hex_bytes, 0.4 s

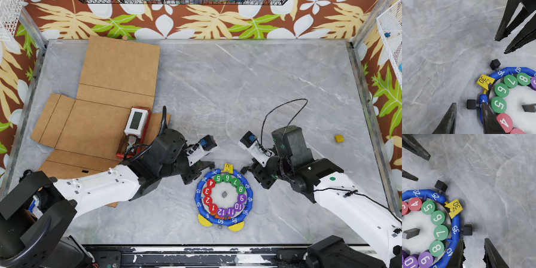R 147 782 260, -43 83 35, 66 3 75, 25. L 22 778 274, 73 60 33, 41 1 -91, 26. Camera 854, 0 91 41, 100 0 0

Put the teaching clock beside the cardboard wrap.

8878F683C943885B1AA0A8829047B68594D874ABAE
